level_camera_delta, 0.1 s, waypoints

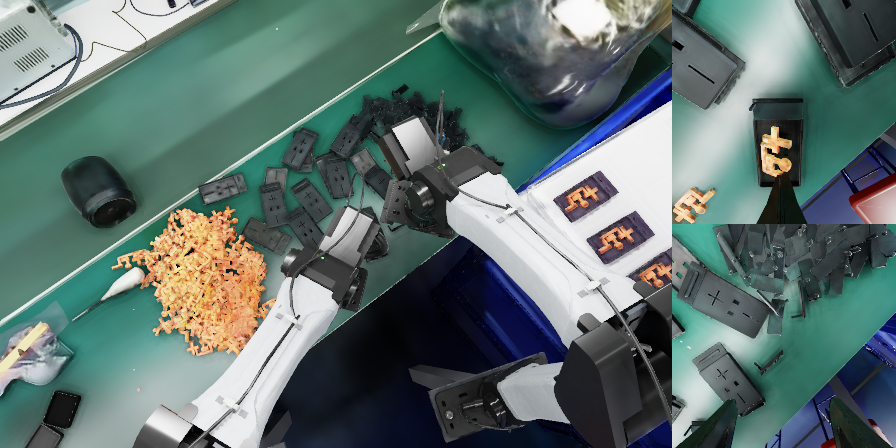R 132 691 216, 5 99 16, 97 -1 -26, 68. L -7 733 105, 3 99 12, 97 0 -25, 1. Camera 779, 0 96 28, 100 0 0

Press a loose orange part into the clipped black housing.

R500500500500499500501 L498518498496501501501
